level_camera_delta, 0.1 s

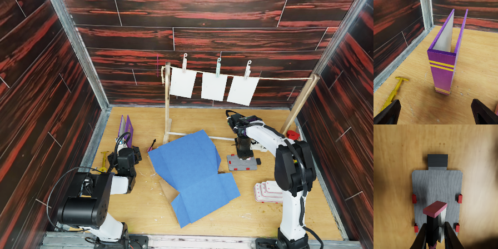R 272 831 472, 21 98 0, 2 0 -100, 24. L -301 806 485, -39 41 83, 92 7 39, 91. Camera 893, 0 78 63, 100 0 0

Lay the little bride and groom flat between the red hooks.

R502505499500499495496 L500500500500500500501
